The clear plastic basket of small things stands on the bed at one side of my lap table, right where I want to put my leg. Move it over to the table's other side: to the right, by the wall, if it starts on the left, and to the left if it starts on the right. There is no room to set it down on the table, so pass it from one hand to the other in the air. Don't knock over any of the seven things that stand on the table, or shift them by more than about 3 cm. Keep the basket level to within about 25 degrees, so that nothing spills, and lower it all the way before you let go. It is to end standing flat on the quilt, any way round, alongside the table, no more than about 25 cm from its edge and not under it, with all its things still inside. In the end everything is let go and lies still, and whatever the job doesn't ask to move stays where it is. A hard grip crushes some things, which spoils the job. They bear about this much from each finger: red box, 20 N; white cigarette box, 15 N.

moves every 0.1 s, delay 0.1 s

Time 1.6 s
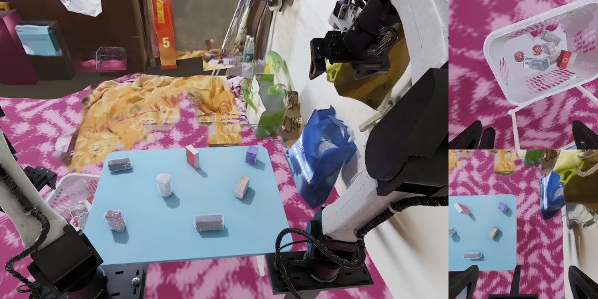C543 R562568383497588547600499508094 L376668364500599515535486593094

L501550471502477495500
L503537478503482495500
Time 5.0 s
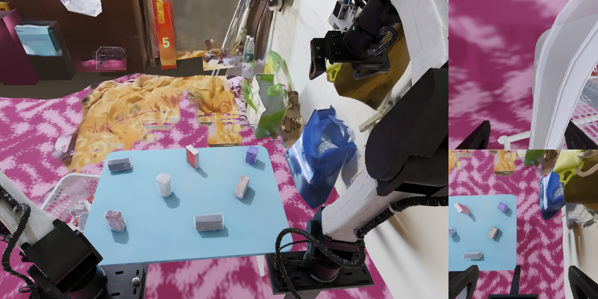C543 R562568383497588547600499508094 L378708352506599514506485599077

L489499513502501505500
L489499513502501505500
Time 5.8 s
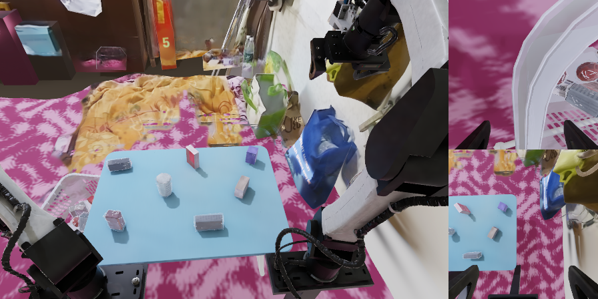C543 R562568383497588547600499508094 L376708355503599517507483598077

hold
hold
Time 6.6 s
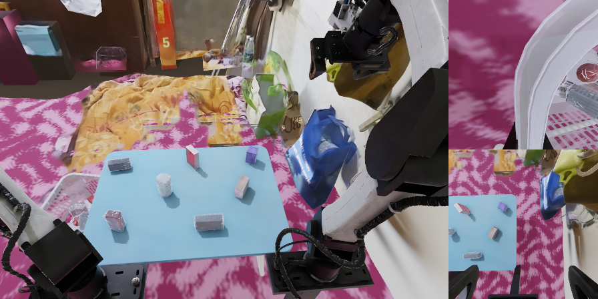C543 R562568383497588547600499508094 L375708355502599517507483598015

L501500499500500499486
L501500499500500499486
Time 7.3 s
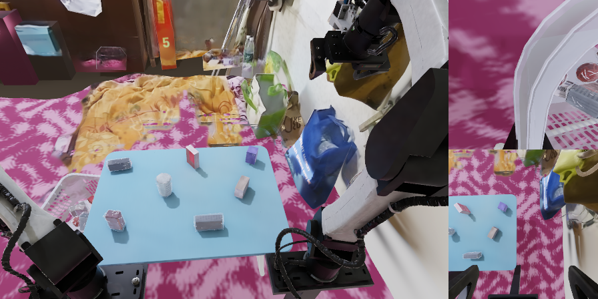C543 R562568383497588547600499508094 L376707354502599515507484598015

L494468506
L490476511504500502490
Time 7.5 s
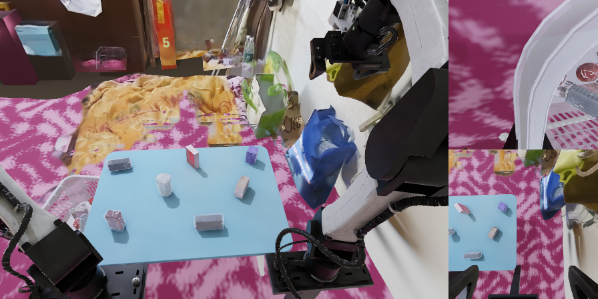C543 R562568383497588547600499508094 L378704352504599512507487599015

L491479511504500502490
L491479511505500502490
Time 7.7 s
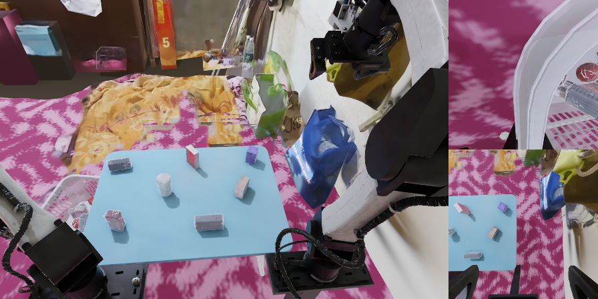C543 R562568383497588547600499508094 L378703352504599512507488599015

L490480512505500502490
L491485511505500502490
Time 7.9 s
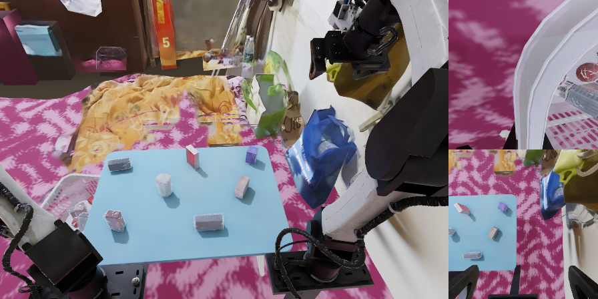C543 R562568383497588547600499508094 L377701352503599512507487599015

L495492508504500501490
L500498505
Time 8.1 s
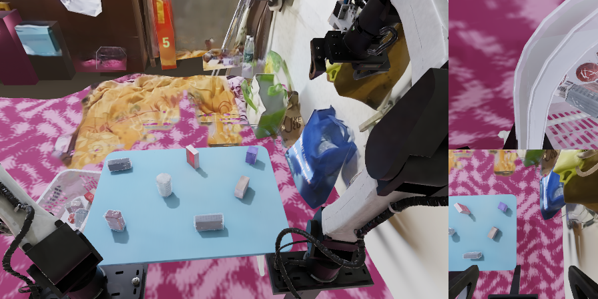C543 R562568383497588547600499508094 L375699354501599514507486599015

L502500503
L501500502
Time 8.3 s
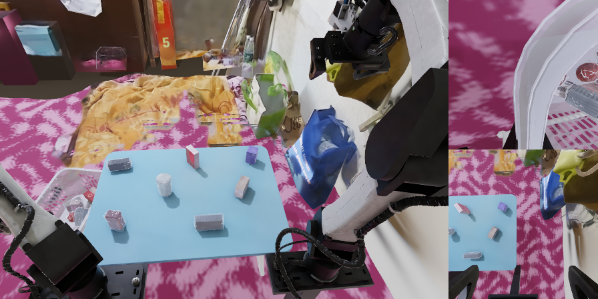C543 R562568383497588547600499508094 L375698354501599515507485599015

hold
hold
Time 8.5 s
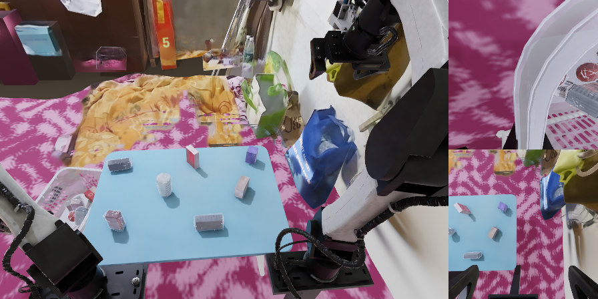C543 R562568383497588547600499508094 L375698355502599516507484598015

hold
hold
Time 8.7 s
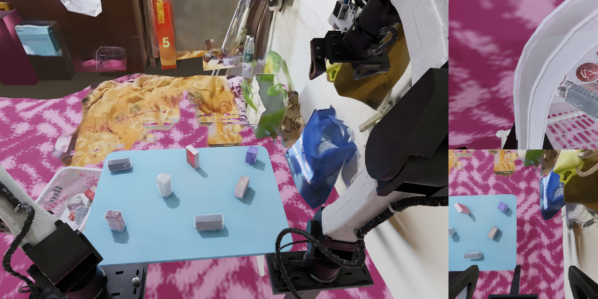C543 R562568383497588547600499508094 L375698355502599516507484598015

hold
L497491499
L494481499
L488469499
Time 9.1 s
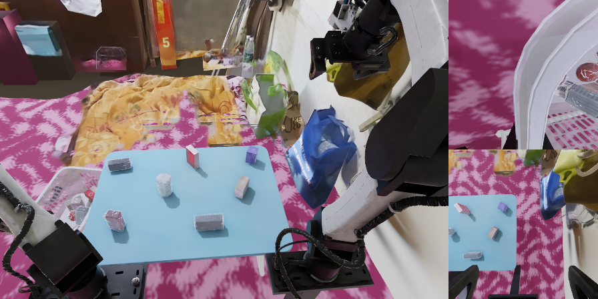C543 R562568383497588547600499508094 L375697355502599516507484598015

L481460499
L482466498
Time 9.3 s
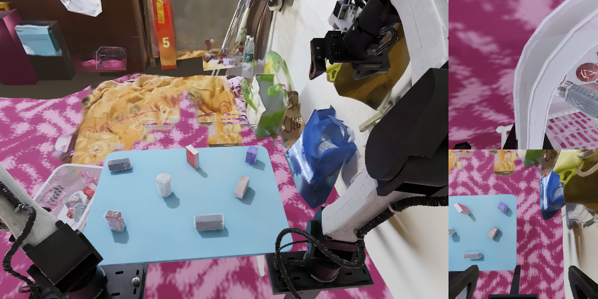C543 R562568383497588547600499508094 L374693355502599516507484598015

L485464497
L489461499
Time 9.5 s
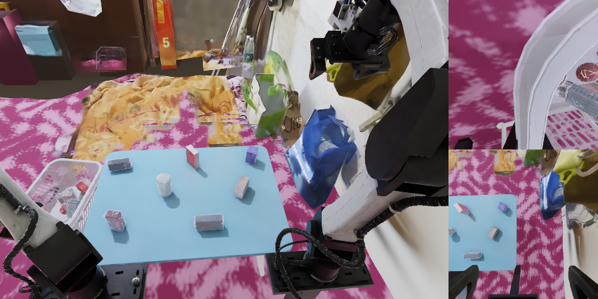C543 R562568383497588547600499508094 L371687355501599517506483598015

L491457499
L490452500
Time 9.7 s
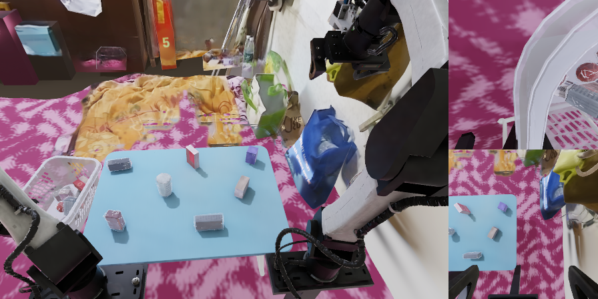C543 R562568383497588547600499508094 L371684354502599516506484598015

L491450501
L493450500
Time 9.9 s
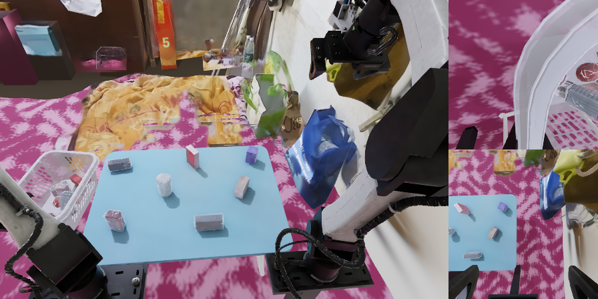C543 R562568383497588547600499508094 L370675355502599516507484598015

L495450500
L495450500
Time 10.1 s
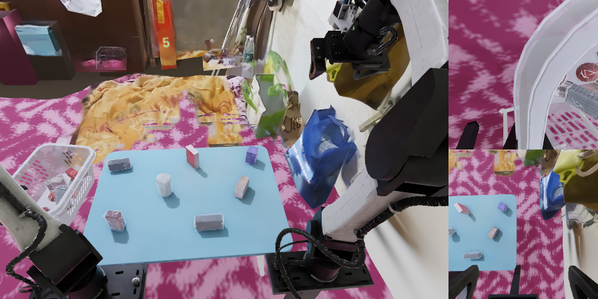C543 R562568383497588547600499508094 L369668355502599516507483598015

L495450500
L496449500
